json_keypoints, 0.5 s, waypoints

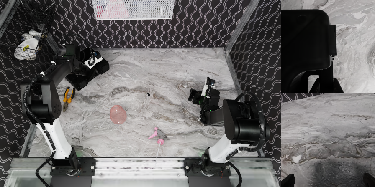R 383 -333 41, 87 -7 -49, -15 -98 -12, 93. L 478 248 95, 41 -36 -84, -69 -72 -3, 17. Camera -102 -22 852, 51 2 -86, 0 -100 -2
{"right": {"points": [278.6, -324.2, 100.1, 391.6, -277.6, 48.4, 374.3, -388.7, 34.5]}, "left": {"points": [428.8, 291.1, 194.9, 465.5, 234.3, 94.0, 491.3, 261.4, 95.1]}}

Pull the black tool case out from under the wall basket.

{"right": {"points": [278.7, -324.2, 100.2, 391.7, -277.6, 48.5, 374.4, -388.8, 34.6]}, "left": {"points": [377.5, 85.4, 185.5, 426.6, 37.8, 86.4, 438.9, 53.6, 86.8]}}
